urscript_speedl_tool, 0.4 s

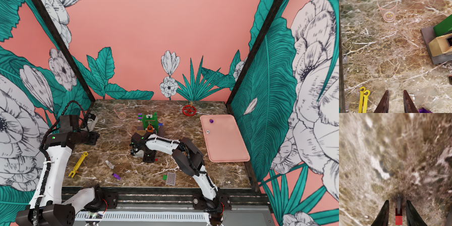R -98 891 348, 2 100 0, 9 0 100, 24. L -380 688 395, 10 82 57, 98 1 -19, 22. Camera 910, 1 78 63, 100 -2 0

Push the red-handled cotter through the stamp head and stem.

speedl(in_tool([0.001, 0.002, 0.001, 0.00, 0.00, 0.00]), a=5) # right
rq_move(190) # right
speedl(in_tool([0.000, 0.000, 0.000, 0.00, 0.00, 0.00]), a=5) # left
rq_move(193) # left
